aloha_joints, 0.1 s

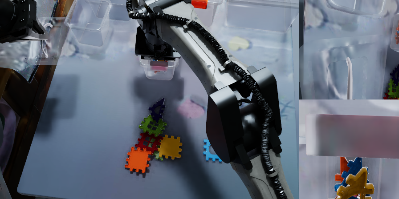R joints 29 151 144 -68 8 32, 503 23 46, 29 0 -96, -7 -100 -2, 31. L joints 14 129 131 -84 26 10, 463 266 173, 22 -40 -89, -2 -91 41, 5. Camera 22 6 726, 46 5 -88, 3 -100 -4
[0.242, 2.251, 2.282, -1.469, 0.458, 0.176, 0.06, 0.511, 2.635, 2.509, -1.185, 0.138, 0.558, 0.33]

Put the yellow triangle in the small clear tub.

[0.242, 2.251, 2.282, -1.469, 0.458, 0.176, 0.00, 0.511, 2.625, 2.501, -1.182, 0.137, 0.558, 0.28]
